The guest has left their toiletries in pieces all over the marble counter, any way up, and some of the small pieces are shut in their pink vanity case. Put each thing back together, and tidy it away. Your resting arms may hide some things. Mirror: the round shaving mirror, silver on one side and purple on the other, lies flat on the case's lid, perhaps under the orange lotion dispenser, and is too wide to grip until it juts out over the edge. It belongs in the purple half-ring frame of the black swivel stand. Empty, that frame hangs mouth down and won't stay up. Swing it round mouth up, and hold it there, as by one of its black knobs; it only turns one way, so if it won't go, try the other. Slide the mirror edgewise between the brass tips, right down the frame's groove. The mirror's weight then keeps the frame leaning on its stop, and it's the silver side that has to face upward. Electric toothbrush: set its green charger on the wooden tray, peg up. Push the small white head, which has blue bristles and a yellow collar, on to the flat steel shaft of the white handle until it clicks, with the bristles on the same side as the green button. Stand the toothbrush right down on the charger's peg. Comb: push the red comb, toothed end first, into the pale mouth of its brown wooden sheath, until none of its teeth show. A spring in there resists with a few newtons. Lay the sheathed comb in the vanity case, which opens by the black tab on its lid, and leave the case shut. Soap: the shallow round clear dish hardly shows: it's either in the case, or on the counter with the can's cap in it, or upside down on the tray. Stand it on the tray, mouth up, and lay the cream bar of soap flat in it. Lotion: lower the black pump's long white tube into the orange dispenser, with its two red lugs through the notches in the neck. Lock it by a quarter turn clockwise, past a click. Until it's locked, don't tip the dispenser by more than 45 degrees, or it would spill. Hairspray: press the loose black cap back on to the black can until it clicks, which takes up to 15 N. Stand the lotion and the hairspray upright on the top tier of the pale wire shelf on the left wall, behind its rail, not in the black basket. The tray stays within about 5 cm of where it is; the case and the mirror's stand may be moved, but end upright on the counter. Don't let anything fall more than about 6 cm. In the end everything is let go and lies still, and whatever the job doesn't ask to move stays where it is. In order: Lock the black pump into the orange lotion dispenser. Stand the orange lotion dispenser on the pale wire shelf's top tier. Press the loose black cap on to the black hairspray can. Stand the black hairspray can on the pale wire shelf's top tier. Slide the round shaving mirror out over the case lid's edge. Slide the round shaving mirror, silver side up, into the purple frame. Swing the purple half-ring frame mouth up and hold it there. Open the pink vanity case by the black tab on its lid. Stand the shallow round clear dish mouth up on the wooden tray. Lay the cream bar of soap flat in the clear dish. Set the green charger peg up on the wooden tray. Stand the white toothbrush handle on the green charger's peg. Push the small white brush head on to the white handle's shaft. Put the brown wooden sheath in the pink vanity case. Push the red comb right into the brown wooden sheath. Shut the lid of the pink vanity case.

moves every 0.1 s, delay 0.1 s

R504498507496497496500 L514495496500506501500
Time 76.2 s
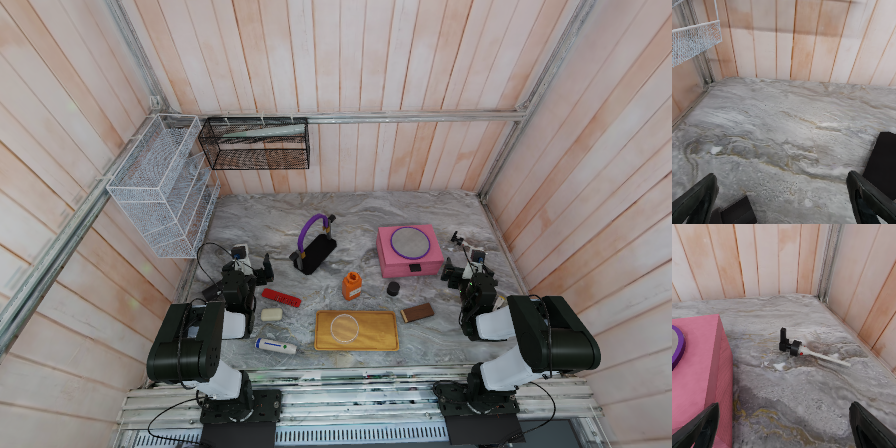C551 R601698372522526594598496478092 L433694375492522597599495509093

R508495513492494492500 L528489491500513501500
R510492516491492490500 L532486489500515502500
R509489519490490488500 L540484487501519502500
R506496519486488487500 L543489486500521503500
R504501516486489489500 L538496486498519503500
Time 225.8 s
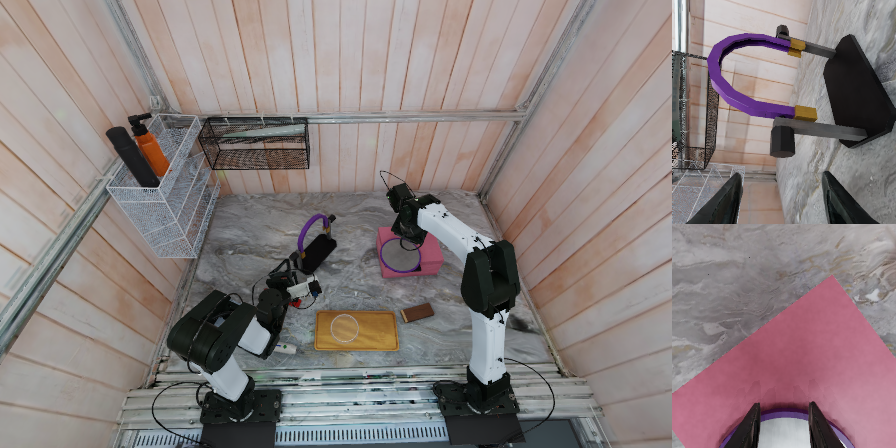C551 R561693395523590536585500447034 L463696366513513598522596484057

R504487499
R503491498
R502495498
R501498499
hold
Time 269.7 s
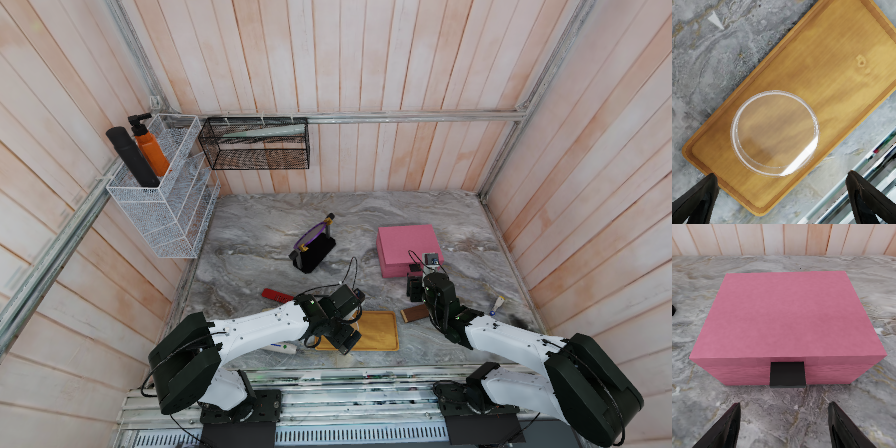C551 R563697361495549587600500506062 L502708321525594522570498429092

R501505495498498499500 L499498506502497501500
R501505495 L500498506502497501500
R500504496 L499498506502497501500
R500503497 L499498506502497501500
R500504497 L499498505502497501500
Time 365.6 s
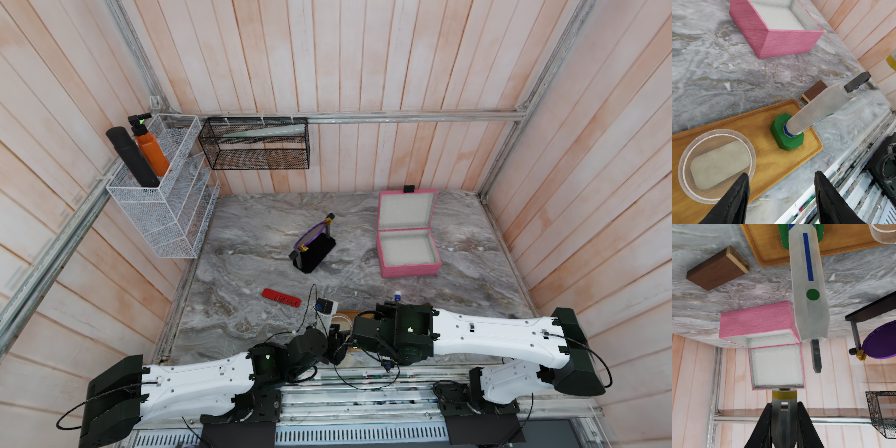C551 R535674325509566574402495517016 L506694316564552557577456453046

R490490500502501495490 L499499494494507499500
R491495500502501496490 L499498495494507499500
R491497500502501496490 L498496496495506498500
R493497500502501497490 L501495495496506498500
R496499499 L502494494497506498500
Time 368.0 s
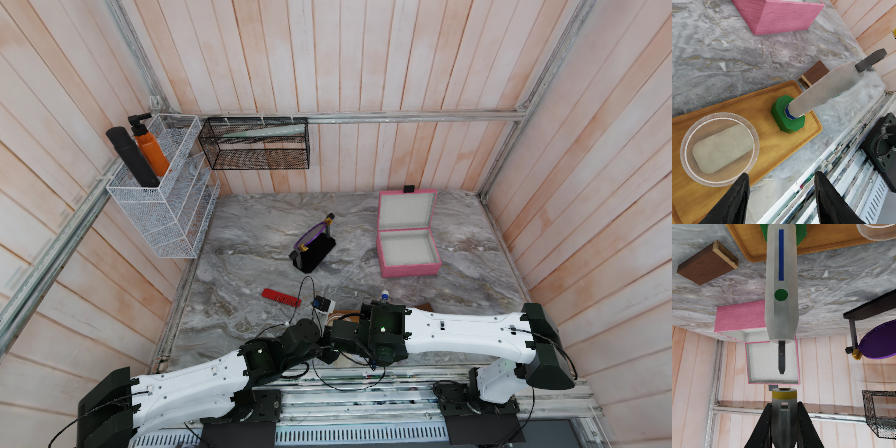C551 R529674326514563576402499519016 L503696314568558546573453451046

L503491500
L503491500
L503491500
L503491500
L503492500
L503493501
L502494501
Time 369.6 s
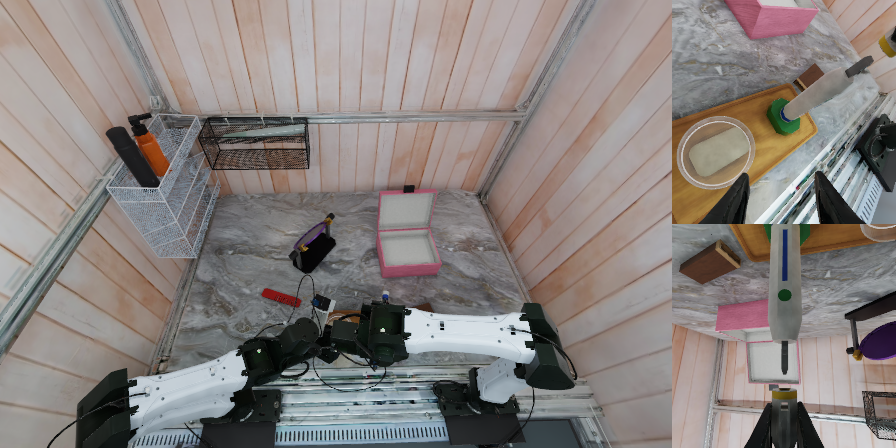C551 R530674326515563576402500519016 L504694314569556546572452450046

L501498500
L501498500
L501498500
L501498500
L501498500
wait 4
R500502500
R500505500
R500507500500499501490
R500510500
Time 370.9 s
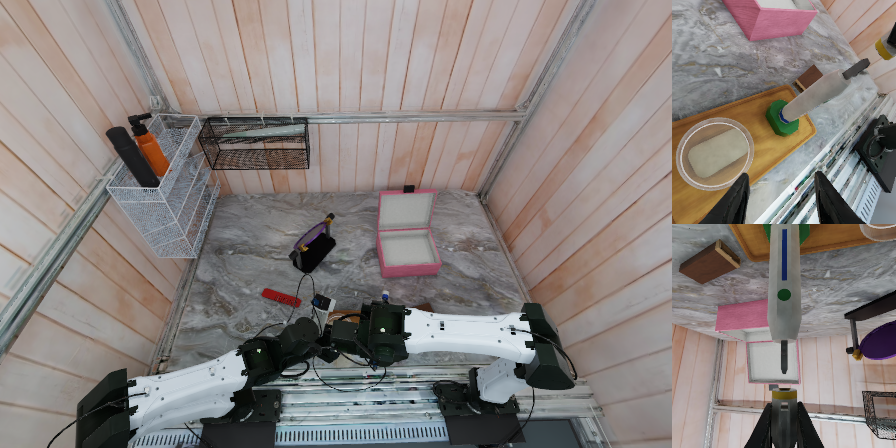C551 R529674326515563576402500519016 L504694314569556546572451450046

R501509500
R501506500
R501503500
R502503500
R502503500
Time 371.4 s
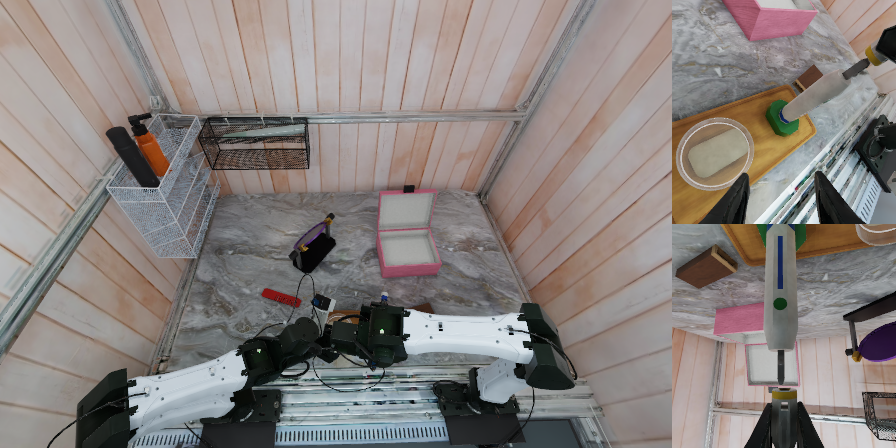C551 R529676326514563576402499519016 L504694314569556546572451450046

R502503500
R503503500
R503503500
R503503500
R503503500
R503502500
R502501500
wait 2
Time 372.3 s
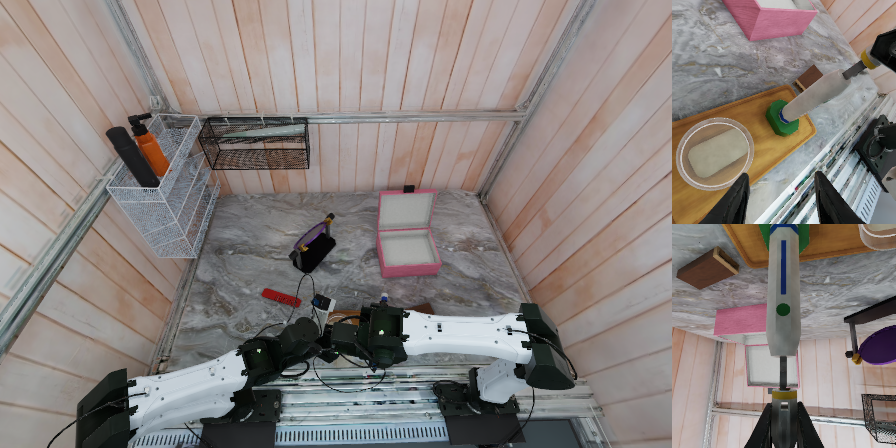C551 R529677326514563576402500519016 L504694314569556546572451450046

R501498500
R501498500
R501499500
R501498500
R502499500
R502498500
R502498500
R501498500
R501498500
R501500500
R501501500
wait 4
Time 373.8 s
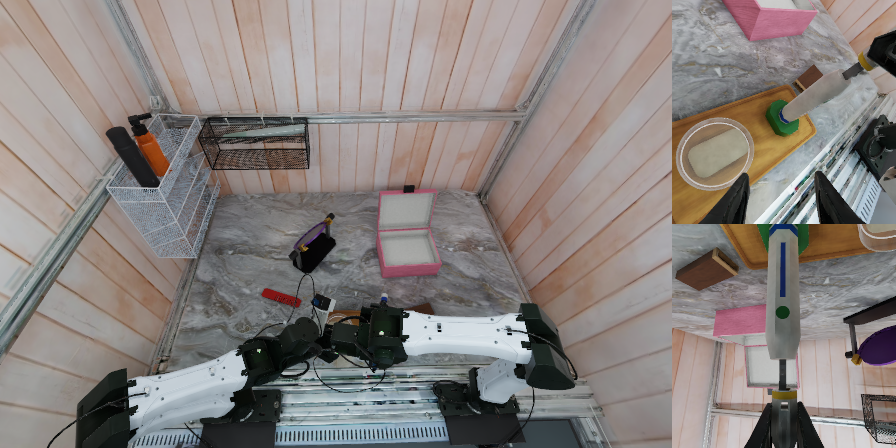C551 R529678326514563576402500518016 L504694314569556546572451450046

hold
hold
R501502500
R501504500
R500504500
R500502500
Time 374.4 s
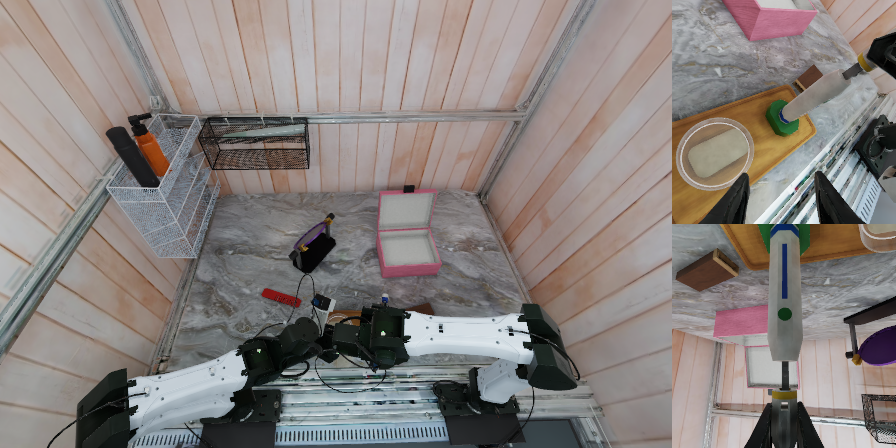C551 R530678326514563576402500518016 L504694314569556546572451450046

hold
hold
R500503500
R500506500
R500508500
R499508500
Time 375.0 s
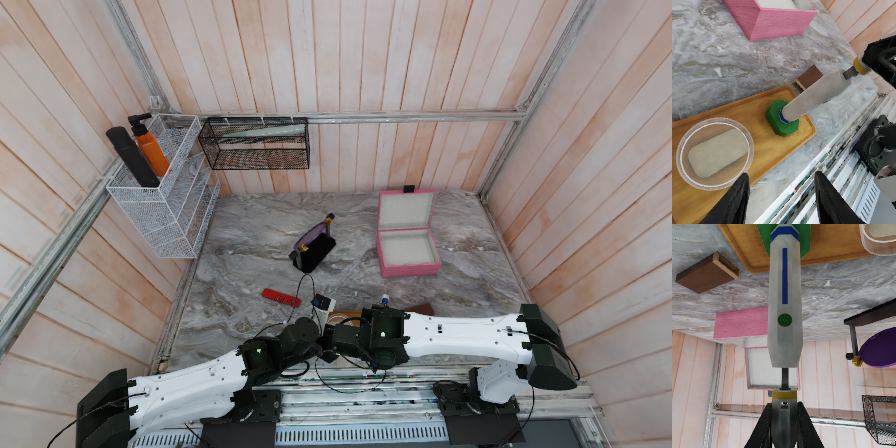C551 R530679326514563576402500518016 L504694314569556546572451450046

R499509499499500500490
R499510498498500499490
R499512497496500499490
R500513496496500498490
R500515495494500498490
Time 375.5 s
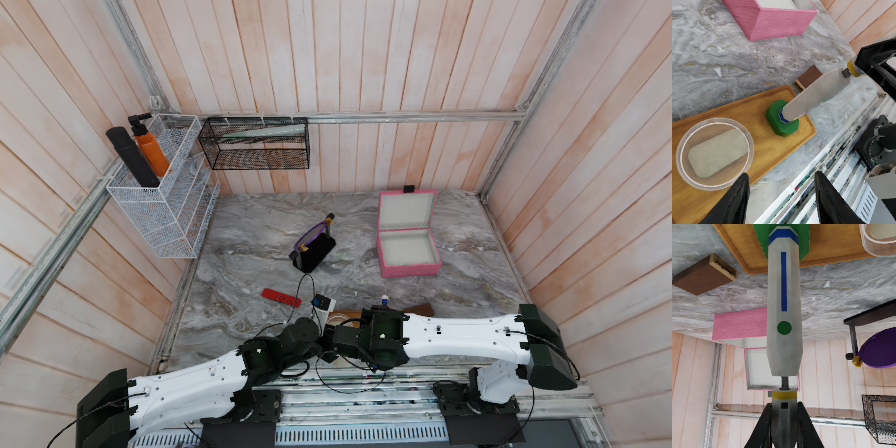C551 R530680326513562577402499518016 L504694314569556546572451450046

R501518493493500498490
R501520492492500498490
R501518492492500498490
R499514494493500498490
R499511495494501498490
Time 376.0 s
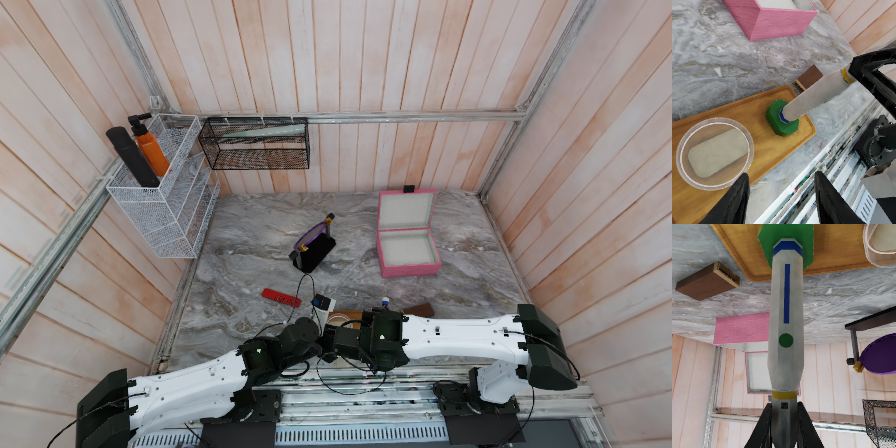C551 R530683326514564576402500518016 L504694314569556546572451450046

R499511495494501498490
R499511495494501498490
R499511495494501498490
R499511495494501498490
R499511495494501498490
R499511495494501498490
R501510495495500498490
R502509495495500499490
R502510495495500499490
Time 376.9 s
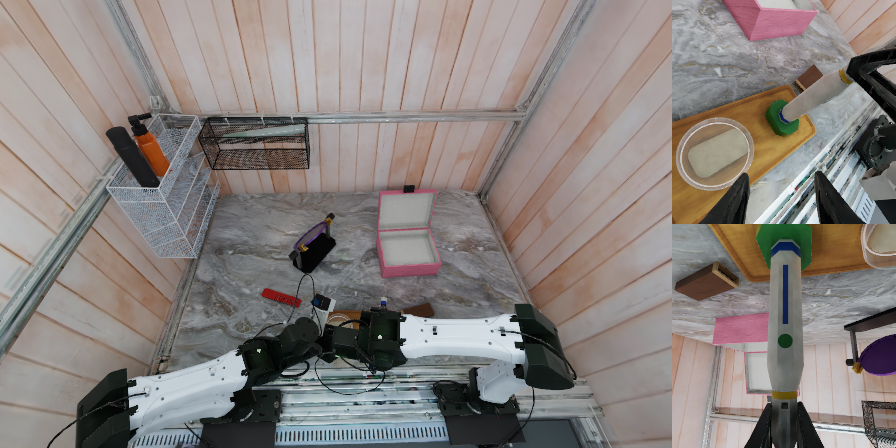C551 R529683326514564576402501518016 L504694314569556546572451450046

R502510495495501499490
R502510495495500499490
R502509495495500499490
R502509495495500499490
R501509495495500499490
R501510495495500499490
R501505498498500500490
R500500500500500500490
R500498500
R500497500
R500495501501500500490
R500493501
R500493501
R500493502
R499493502
R499493502
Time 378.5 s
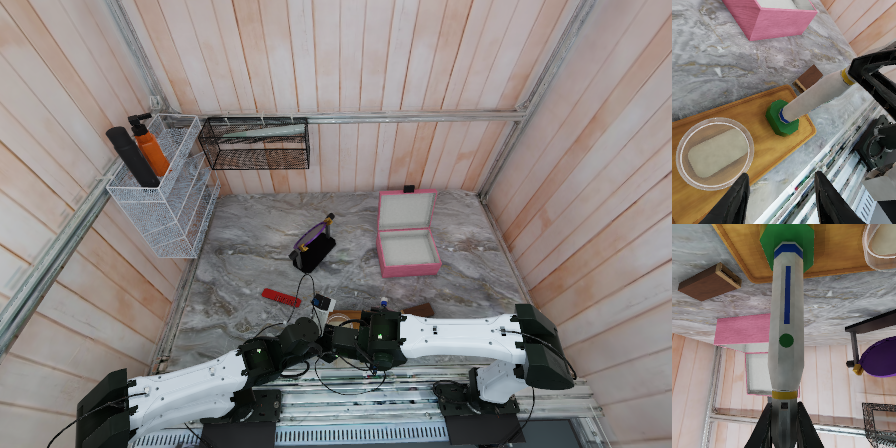C551 R530683325515565575402502518016 L504694314569556546572451450046

R499493502
R499493502
R499493502
R499493502
R499494503
R499494503
R499495503
R499495503
R499495502
R500496502
R500496502
R499496503
R499496503
R499496502
R499496502
R500496503
R500500502
R501504502
R501504502502500501530
R501504502502500501530
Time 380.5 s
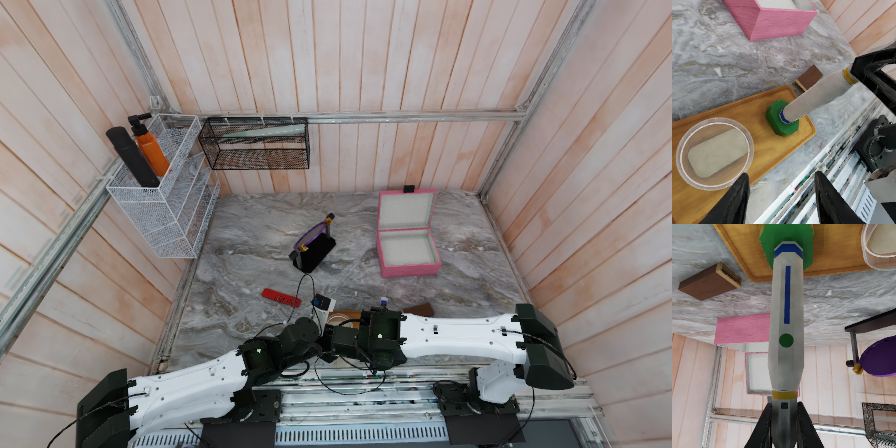C551 R530682325515565575402502518019 L504694314569556546572451450046

R500502502502500501524
R501502502
R501502502
R501502502
R499500489 L489503507493495500500
R496499477 L479506515487490501500
R495497466 L470508520482485501500
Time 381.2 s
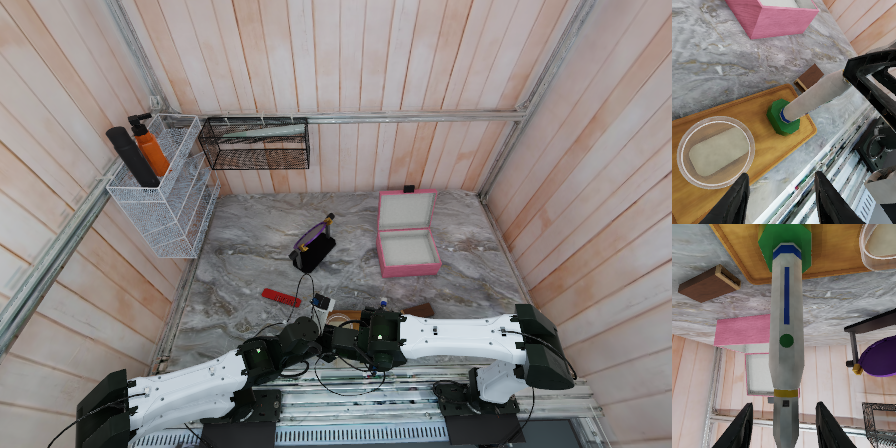C551 R529683324514565575402501518045 L503694315568557546573450453046

R495495464 L469508519479485500500
R506486467498501504500 L472510513479487500500
R516478470494499506500 L475511509480489500500
R522472474492498508500 L479511505481492501500
R524463480489497511500 L479512505481492501500
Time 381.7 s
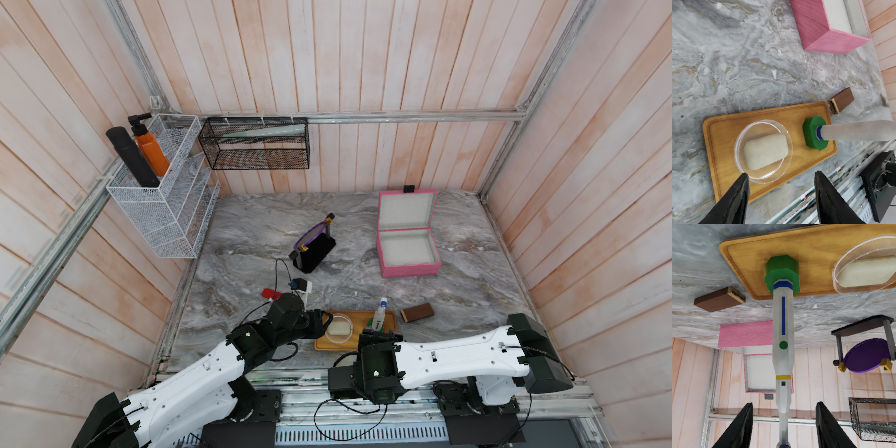C551 R528679310509567574401498513045 L491695325558566547580443482046

R524459485487496511500 L478512507481491500500
R522464490488496509500 L480511505483492500500
R521467500486495508508 L479511506482491500506
R519469509484496508508 L478510507481490500506
R515474512485496507500 L481509506483491500500
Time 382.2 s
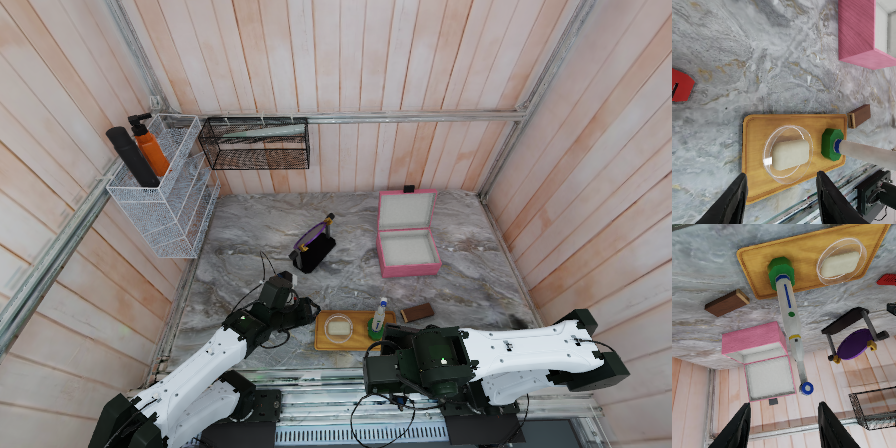C551 R535663306494577563402483512050 L482698331551575542581442506050

R511477518485496507500 L480510505482491499500
R508482522483496507500 L480511504481491499500
R504487522484496507500 L481510504483491499500
R501489525484497509507 L480510504482491499500
R497493527483497510507 L478511504480490499500
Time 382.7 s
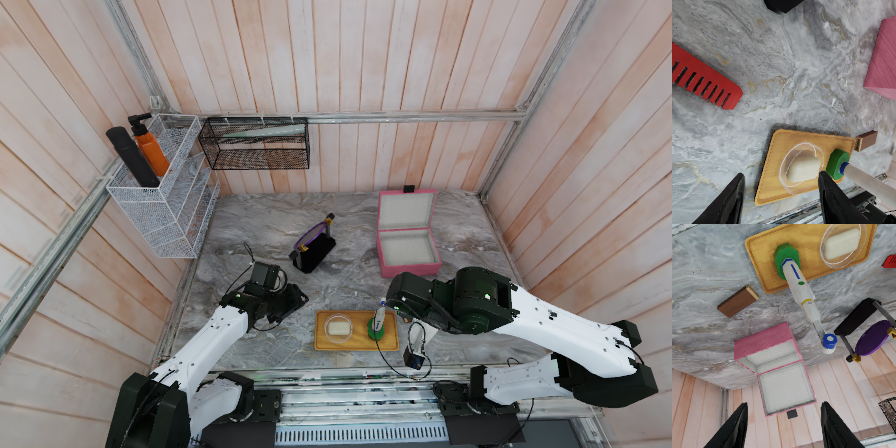C551 R543654318491588547405478522053 L473700337545582535578445529052

R493495523486497510500 L481510503482491499500
R492500527485499510505 L479511503481491499505
R492505528483500511505 L477511502479490499505
R493503523487501510500 L481510500482492499500
R496508522486503510500 L480511500480491499500
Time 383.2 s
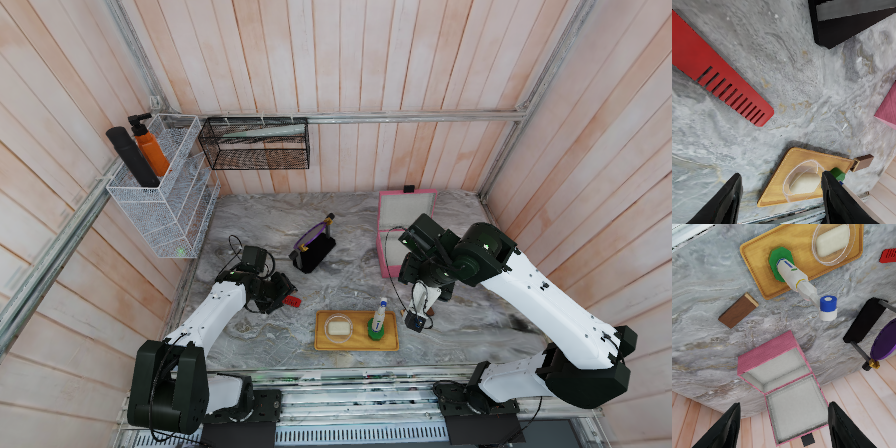C551 R546654331487595530410477536062 L463702344541587526571452551057

R496511520484503511500 L479511499478489498500
R500516525482508512500 L472513505475485498500
R502522527482511512500 L470513505473484498500
R501527519482511513507 L471513502472484498500
R502528516483513514507 L472513500471483498500
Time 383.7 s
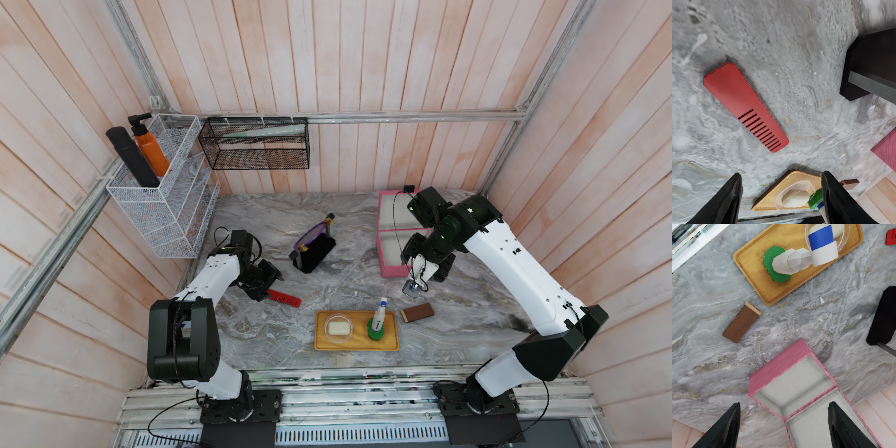C551 R549660342483598511418480553064 L452704353538591516561463570057

R504534513483514514500 L472513498470483498500
R504538512483515514500 L471513496469482498500
R504540509484516514500 L476512491471484498500
R504541507486517515500 L481510486473486498500
R500529505491513513500 L491507480478491498500
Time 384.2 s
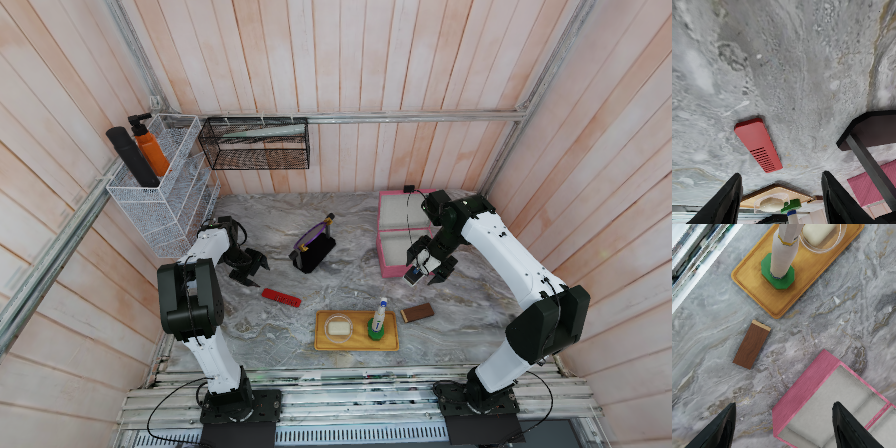C551 R556675346473596493433486573068 L440708363538593502544480588057

R500529503492513512500 L494506479481493498500
R501531502492514512500 L495506479482494498500
R502532500492513511500 L495506480483494498500
R506533499493514511500 L496506481484495499500
R505534498494514512500 L498506479485496499500
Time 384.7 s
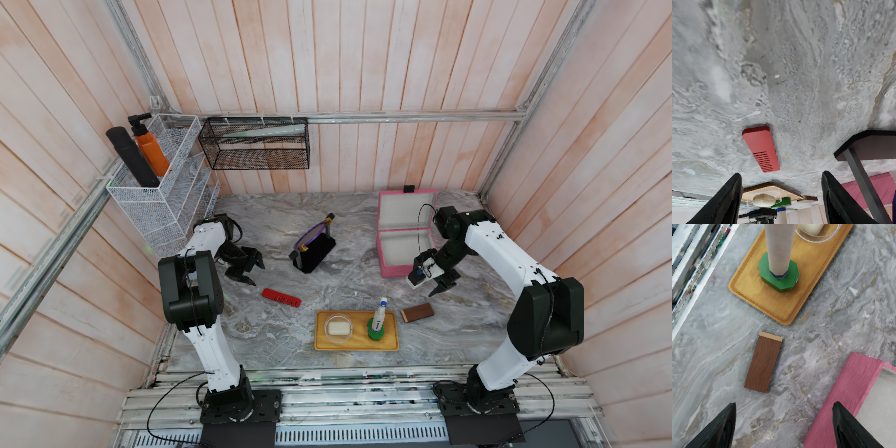C551 R560688345463592486448492585068 L437708364538592497537488592057

R506536495493515511500 L499505480485496498500
R502524499496511510500 L500506479486497498500
R499518501498509509500 L500506479487497498500
R499517500499508509500 L501505478487498498500
R500520496497508508500 L501505478488498498500
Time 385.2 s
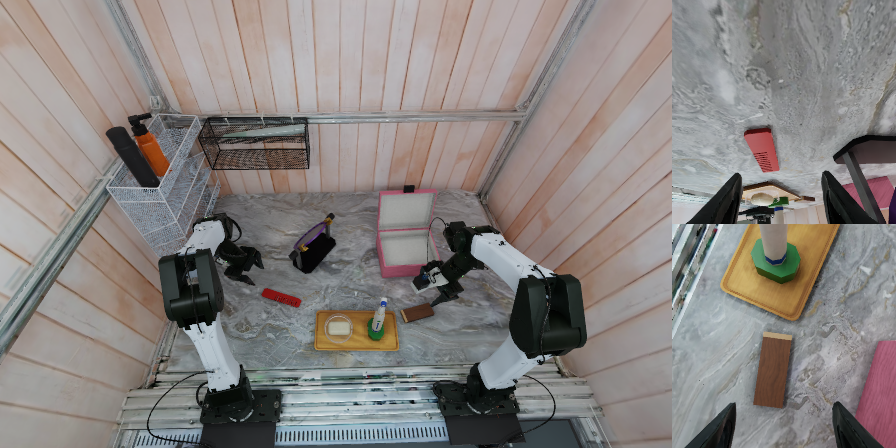C551 R564699343455588485461496592068 L436708365538592495535490593057

R500516496497507507500 L501505479488498498500
R498513499498506507500 L501505479488498498500
R498511499498506506500 L501505479488498498500
R498511497498506506500 L501505479488498498500
R498510496497505506500 L501506479488498498500
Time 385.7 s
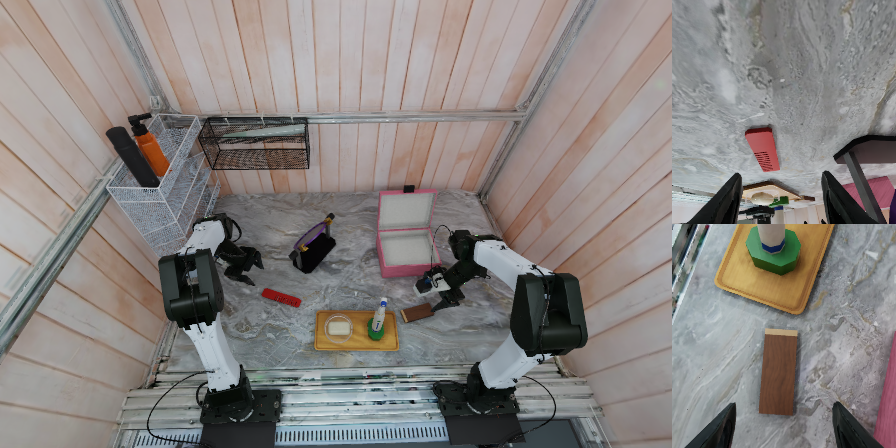C551 R567704342451586486467497594068 L436708364538592495535491593057

R497508497498505506500 L501505479488498498500
R497508497498505506500 L502505481489498499500
R497509496498505506500 L502504483490499499500
R497507497498504506500 L502504484491499499500
R496504498498503505500 L502503484491499499500
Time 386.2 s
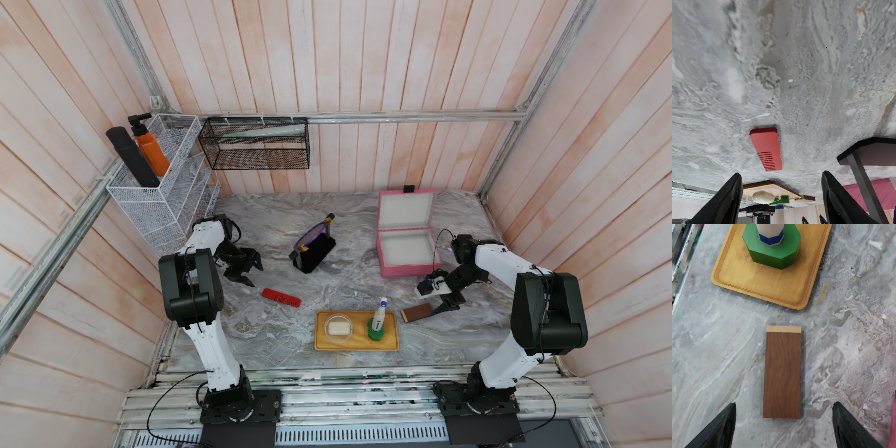C551 R568707341450585486471498596068 L436709363538592493535493594057

R495502499498502505500 L502503484491499499500
R495502498498502505500 L502503484491499498500
R495501498499502505500 L502503484491499498500
R495500498499502505500 L503503484491499498500
R495500498499502505500 L503503485491499498500
